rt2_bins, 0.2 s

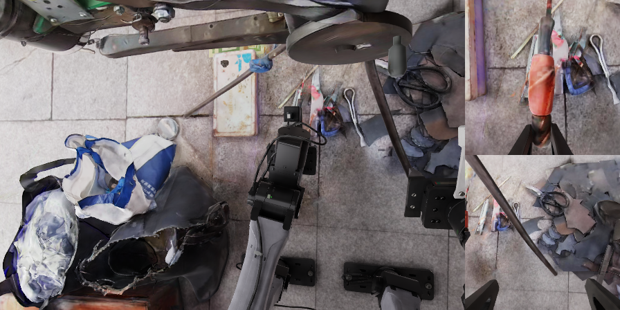R 276 -173 309, 49 2 -87, 1 -100 -2, 92. L 336 72 120, 45 -3 -89, -5 -100 1, 20. Camera 300 -1 855, 1 30 -96, 0 -96 -30

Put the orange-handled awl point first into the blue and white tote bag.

0 128 128 128 128 128 128 0 128 128 128 128 128 128 255
